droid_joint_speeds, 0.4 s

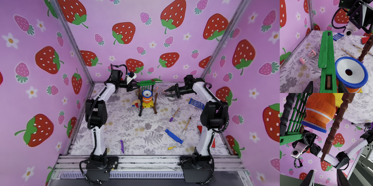R joints 2 115 103 -72 -74 73, 395 -132 254, 1 96 -28, -92 -10 -38, 32. L joints -9 120 105 -26 65 39, 484 73 246, 16 -95 -28, -98 -17 2, 36. Camera -124 55 882, 64 0 -77, 0 -100 -1

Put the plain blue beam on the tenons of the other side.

[0.00, 0.00, 0.00, 0.00, 0.00, 0.00, 0.65, 0.00, 0.00, 0.01, -0.01, -0.01, 0.01, 0.62]
